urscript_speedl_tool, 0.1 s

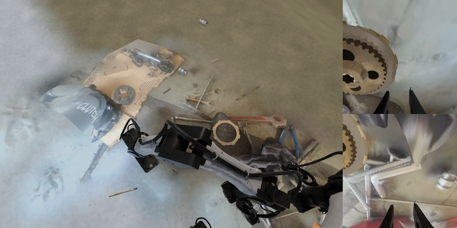R 429 729 -5, -1 100 0, 93 1 36, 25. L 219 760 25, -7 100 1, -92 -6 -39, 26. Camera 812, 0 92 40, 100 0 0

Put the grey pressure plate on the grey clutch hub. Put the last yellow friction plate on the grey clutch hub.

speedl(in_tool([0.029, -0.045, -0.013, 0.00, 0.00, -0.03]), a=5) # right
rq_move(183) # right
speedl(in_tool([-0.146, 0.034, -0.005, -0.01, -0.03, -0.65]), a=5) # left
rq_move(165) # left
